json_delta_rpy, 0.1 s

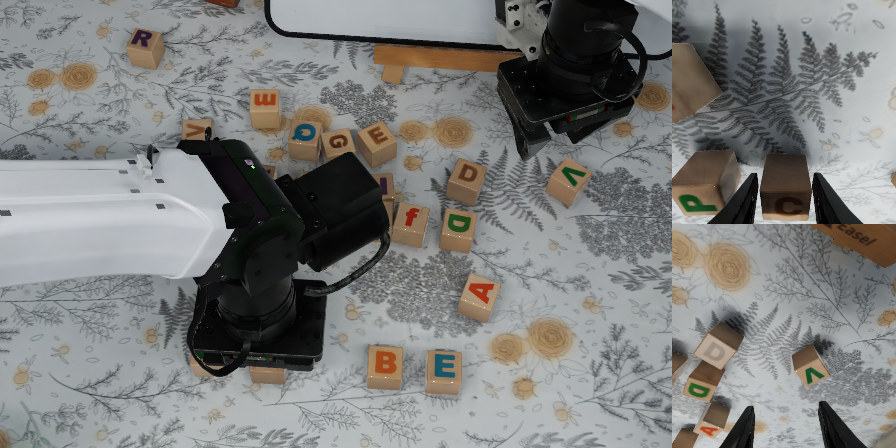R 360 -152 87, -1 -1 -100, 39 -92 1, 47. L 162 87 24, -2 1 -100, 0 -100 -1, 41. Camera -99 -1 724, 49 5 -87, 7 -100 -2

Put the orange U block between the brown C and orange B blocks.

{"right": {"grip": 0.51}, "left": {"position": {"x": 0.0, "y": -0.1, "z": 2.9}}}
